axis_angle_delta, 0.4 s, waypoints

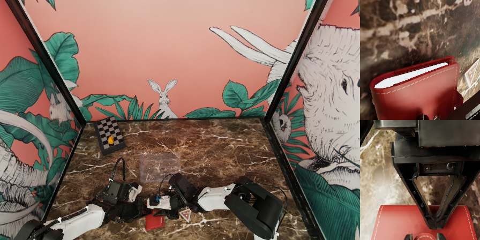R 183 90 49, -13 82 -56, 99 16 -1, 21. L 190 122 34, 13 -69 -71, 9 -71 70, 0. Camera -91 -18 893, 69 0 -73, -2 -100 -2

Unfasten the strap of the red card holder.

right position: 0.2 -1.4 0.4; rotation: -0.85 -0.41 0.33 0.5; gripper: 3.6
left position: -0.8 0.2 -0.6; rotation: 0.74 0.65 0.17 3.6
